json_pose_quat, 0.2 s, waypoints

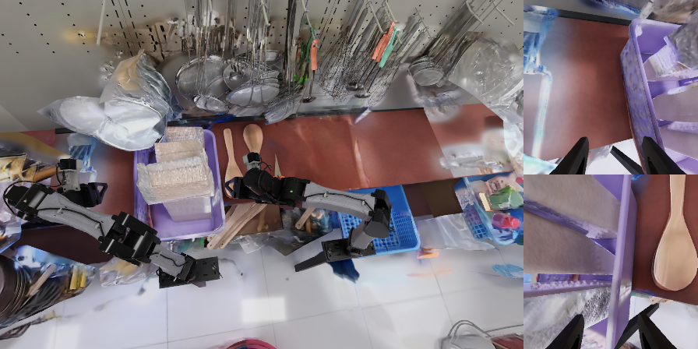R 238 128 204, 48 55 -68, 10 -81 -58, 52. L 278 560 202, 62 -34 -71, -15 -94 32, 51. Camera -104 211 1121, 37 -18 -91, -15 -98 13
{"right": {"position": [0.238, 0.128, 0.204], "rotation": [0.307, -0.917, 0.028, -0.253], "gripper": 0.052}, "left": {"position": [0.278, 0.560, 0.202], "rotation": [0.178, 0.923, -0.018, 0.340], "gripper": 0.051}}

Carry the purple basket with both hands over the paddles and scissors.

{"right": {"position": [0.249, 0.126, 0.203], "rotation": [0.295, -0.913, 0.044, -0.279]}, "left": {"position": [0.266, 0.532, 0.195], "rotation": [0.258, 0.916, 0.019, 0.308], "gripper": 0.052}}
